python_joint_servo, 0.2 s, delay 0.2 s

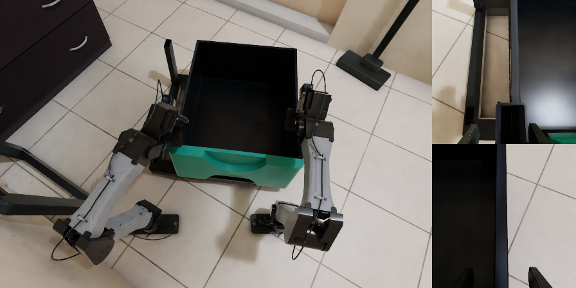R joints -11 66 64 -47 -3 -2, 316 -282 235, 66 -8 -75, -12 -99 -1, 50. L joints -31 59 70 -62 -15 -18, 247 136 270, 66 -8 -75, -12 -99 0, 46. Camera -179 -5 994, 46 0 -89, 0 -100 0
right.servo_j([-0.189, 1.151, 1.122, -0.813, -0.048, -0.042])
right.gripper.move(0.050)
left.servo_j([-0.537, 1.026, 1.224, -1.086, -0.267, -0.315])
left.gripper.move(0.046)

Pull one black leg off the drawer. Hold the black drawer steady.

right.servo_j([-0.183, 1.151, 1.123, -0.814, -0.038, -0.046])
right.gripper.move(0.008)
left.servo_j([-0.531, 1.025, 1.223, -1.085, -0.262, -0.308])
left.gripper.move(0.000)
